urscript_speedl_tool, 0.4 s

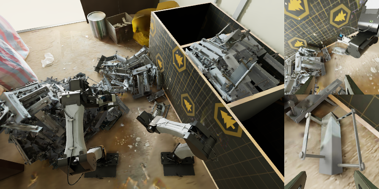R 110 898 411, 26 72 65, 93 -2 -36, 75. L -125 625 380, 86 41 32, 13 42 -90, 47. Camera 964, 1 83 56, 100 -1 0

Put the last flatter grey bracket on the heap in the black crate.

speedl(in_tool([-0.007, 0.002, 0.070, 0.00, 0.00, 0.01]), a=5) # right
rq_move(43) # right
speedl(in_tool([0.000, 0.000, 0.000, 0.00, 0.00, 0.00]), a=5) # left
rq_move(126) # left
